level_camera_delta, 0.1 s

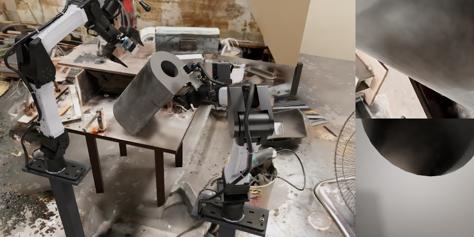R 18 627 1061, -71 31 63, 60 -18 78, 83. L -164 530 1160, 60 78 20, -61 60 -52, 92. Camera 845, 0 57 82, 100 0 0

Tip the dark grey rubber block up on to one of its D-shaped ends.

R496508503492501497499 L500500500500500500501
